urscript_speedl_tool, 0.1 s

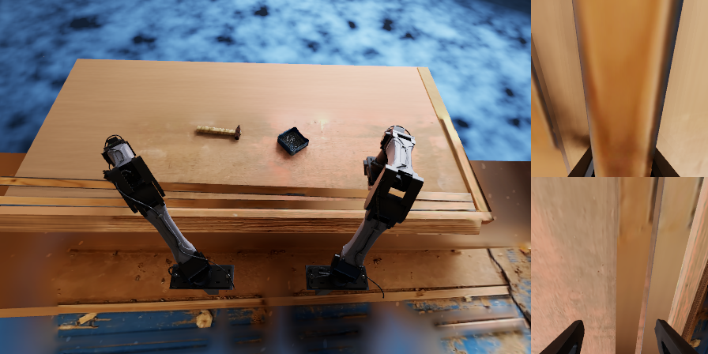R 421 907 519, -1 100 0, 0 0 -100, 62. L -468 989 526, -4 100 0, 2 0 100, 39. Camera 1003, 2 86 50, 100 -3 0

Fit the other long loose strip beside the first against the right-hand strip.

speedl(in_tool([0.000, 0.000, 0.000, 0.00, 0.00, 0.00]), a=5) # right
rq_move(82) # right
speedl(in_tool([0.004, 0.002, -0.002, 0.09, 0.10, 0.17]), a=5) # left
rq_move(82) # left
